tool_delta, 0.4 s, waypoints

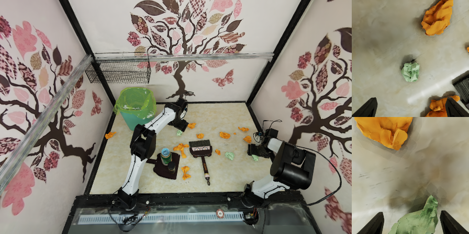R 492 861 397, 7 96 25, 98 -2 -20, 70. L 7 788 557, 12 97 22, 85 1 -53, 82. Camera 888, -1 77 63, 100 1 0

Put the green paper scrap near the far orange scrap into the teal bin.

R488491508503497498501 L499501578499502498501
